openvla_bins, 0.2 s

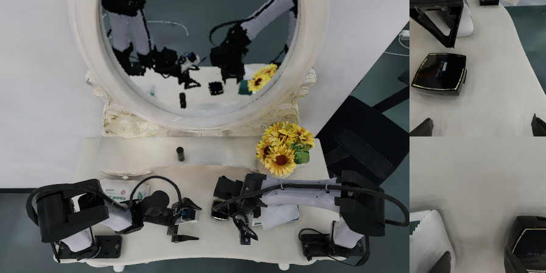R 126 260 872, -1 50 87, -100 -3 1, 50. L -27 294 856, 88 32 36, -11 86 -51, 92. Camera 928, 1 -49 -87

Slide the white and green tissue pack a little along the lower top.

128 127 128 128 128 128 138 128 128 128 128 128 128 255
